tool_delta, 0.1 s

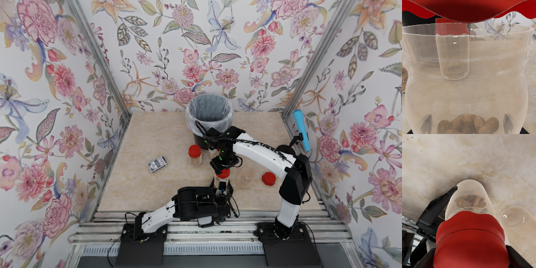R 100 711 370, 0 100 0, 85 0 53, 66. L 101 827 365, 12 2 99, 99 1 -12, 72. Camera 872, 0 77 63, 100 0 0

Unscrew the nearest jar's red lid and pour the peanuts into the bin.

R476541477500499499482 L500500500500500500480
